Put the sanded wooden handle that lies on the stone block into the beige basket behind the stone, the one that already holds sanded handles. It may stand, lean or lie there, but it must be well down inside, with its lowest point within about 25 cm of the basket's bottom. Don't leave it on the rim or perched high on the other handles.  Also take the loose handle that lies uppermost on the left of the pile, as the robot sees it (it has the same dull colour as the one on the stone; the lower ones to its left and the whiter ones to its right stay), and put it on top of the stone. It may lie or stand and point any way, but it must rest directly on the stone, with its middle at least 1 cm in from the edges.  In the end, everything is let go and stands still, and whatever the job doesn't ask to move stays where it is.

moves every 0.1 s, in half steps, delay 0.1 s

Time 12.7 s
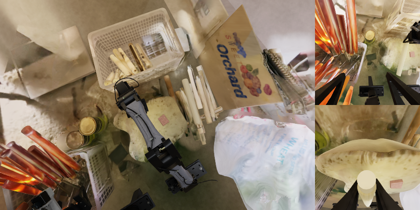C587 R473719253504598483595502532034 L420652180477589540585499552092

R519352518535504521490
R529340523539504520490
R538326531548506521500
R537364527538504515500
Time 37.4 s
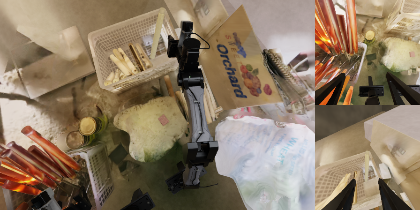C587 R518675332480549585597521510052 L420652180477589540585499552092

R538472433487492490500
R535484425484490490500
R538504413477490488500
R528498433482492491500
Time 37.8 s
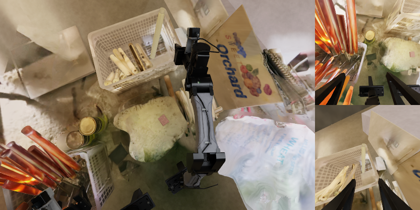C587 R523673324481556581598519509052 L420652180477589540585499552092

R531500434484492490500
R532508428483490488500
R537518416479488486500
R531504436485490491500
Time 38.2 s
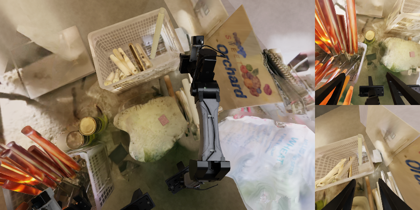C587 R530677313483567572599515509052 L420652180477589540585499552092

R529506438487490490500
R528514433486490489500
R533528420482488487500
R525514439487490490500
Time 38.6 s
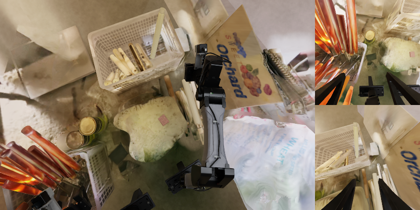C587 R535682304486574566599511510052 L420652180477589540585499552092

R529514441487492490500
R531518436486490489500
R537530421482490487500
R531518439486492489500
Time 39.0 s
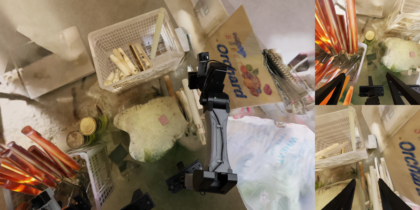C587 R539686297487579560599508511052 L420652180477589540585499552092

R529520441486492489500
R531526439484492487500
R536540424480492485500
R532528441484494487500
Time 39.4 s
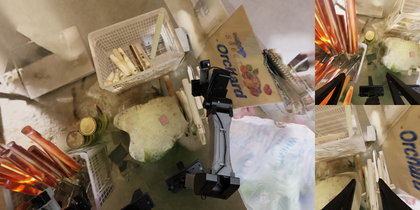C587 R543691289488584553599505514052 L420652180477589540585499552092

R530532442483494488500
R529538443480494488500
R532554431476494489500
R526538443481494489500
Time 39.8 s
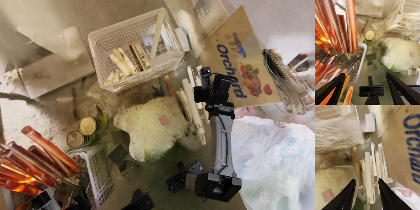C587 R548698282491589545599503515052 L420652180477589540585499552092

R523544446478494492500
R518552449477494493500
R520570442472494494500
R515564449475496497500
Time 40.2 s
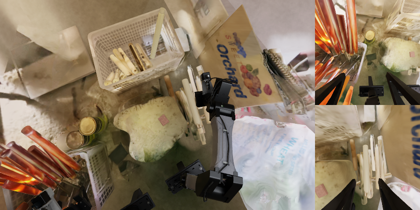C587 R551706275493593537599501517052 L420652180477589540585499552092

R514578450470496498505
R509590451467496501505
R507602448463496502500
R507588451468496502500
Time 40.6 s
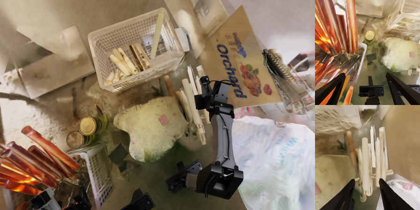C587 R552714271493596528598502518056 L420652180477589540585499552092

R506574457471498503500
R503562462476498502500
R502560465476498502500
R502558468477498503500
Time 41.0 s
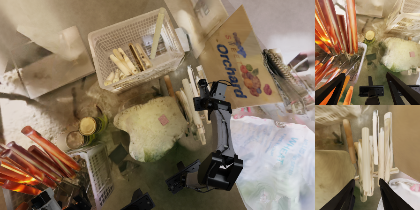C587 R553723267492598519598505518056 L420652180477589540585499552092

R502550470478498502500
R501542473481496502500
R504536476486496501500
R504532479486496501500
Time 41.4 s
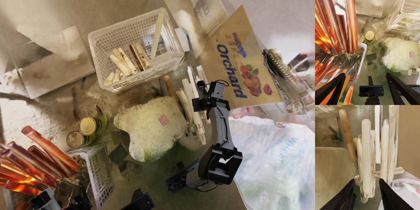C587 R552729266490599513598507517056 L420652180477589540585499552092

R505532481486498501500
R504534479486498501500
R506526482487498500500
R506518485490498500500
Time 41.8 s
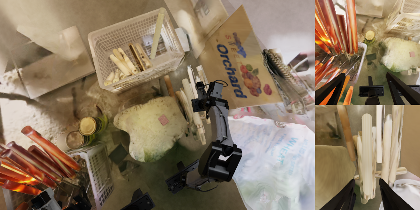C587 R552732264489599510598509518056 L420652180477589540585499552092

R507514487492498499500
R506514488492498499500
R507514487492498499500
R507514487492498499500
R506512488492498499500
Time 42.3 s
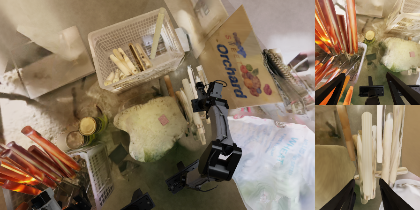C587 R552733264490599509598509518056 L420652180477589540585499552092

R504506492494498499500
R501500492
R499498493
R498500494
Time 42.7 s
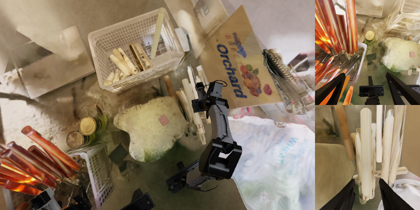C587 R553734264490599507598508518056 L420652180477589540585499552092

R499500496
hold
hold
hold
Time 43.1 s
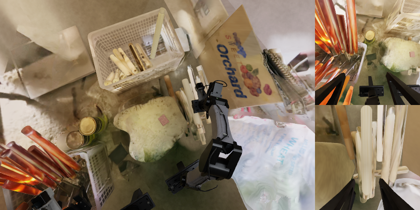C587 R553734263490599506598509518056 L420652180477589540585499552092

R500514490492500499500
R499528480485500497500
R499550467473498496500
R499562457468498495500
R497548464473498496500
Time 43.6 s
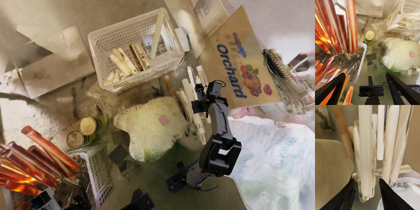C587 R554739260491600498598509518056 L420652180477589540585499552092

R496540467479498496500
R496532475483498495500
R495528481487498497500
R492530483490498498500
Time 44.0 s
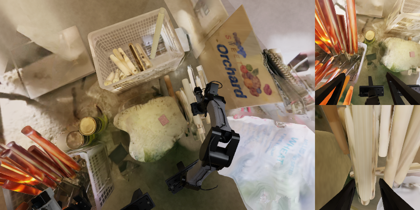C587 R554746256492599488598510517056 L420652180477589540585499552092

R490526485493498498500
R490524488495498497500
R490522490
R488524492
